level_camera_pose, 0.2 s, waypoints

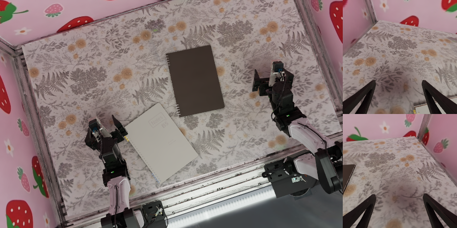R 366 1343 312, -6 54 84, 100 -2 9, 96. L -253 1349 114, -36 54 77, 88 -8 47, 96. Camera 1422, 0 99 11, 100 0 0
R591836328494554584600498509096 L437837278464554577588492547096

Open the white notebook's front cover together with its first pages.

R587837320495564577599494511096 L438834276470558576587484546096
